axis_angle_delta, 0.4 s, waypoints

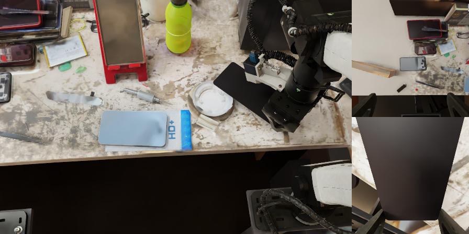R 174 -299 56, -4 -1 -100, 69 -72 -2, 71. L 279 351 309, 46 0 -89, -2 -100 -1, 94. Camera -106 -56 702, 41 -3 -91, -8 -100 0

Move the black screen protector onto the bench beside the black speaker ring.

right position: 1.1 -2.8 -1.6; rotation: -0.16 -0.41 -0.90 5.3; gripper: 6.6
left position: 0.0 0.0 0.0
